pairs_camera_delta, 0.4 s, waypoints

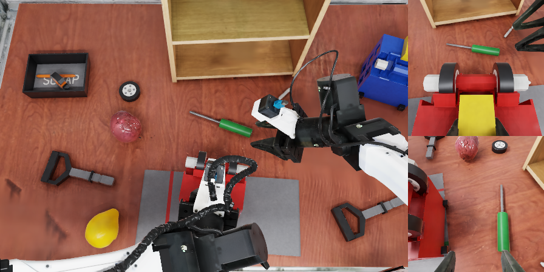R 115 -3 787, -77 3 63, 29 -87 39, 45. L 16 103 722, 13 -50 86, 99 15 -6, 30. Camera 855, 0 -37 -93

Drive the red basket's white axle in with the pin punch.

R: position x=-11 y=-16 z=+79 rotation rx=+1.0 ry=+4.8 rz=+2.8 grip=+1 | L: position x=+0 y=+0 z=+0 grip=-30
